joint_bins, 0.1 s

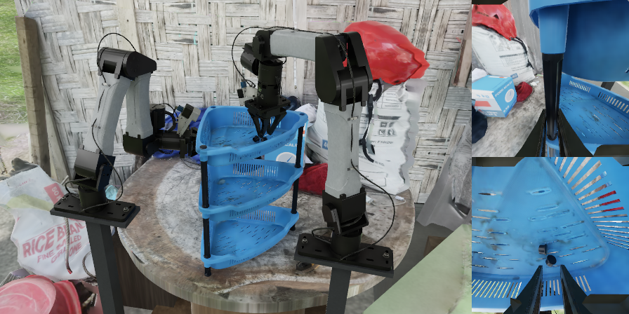R joints 45 100 92 -78 0 -7, 238 -74 366, 5 5 -100, 79 -62 1, 28. L joints -11 122 27 86 66 8, 305 95 276, 23 -97 -6, -97 -23 0, 17. Camera -818 -287 879, 85 23 -48, 27 -96 0

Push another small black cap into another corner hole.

128 127 128 128 128 128 82 128 128 128 128 128 128 0
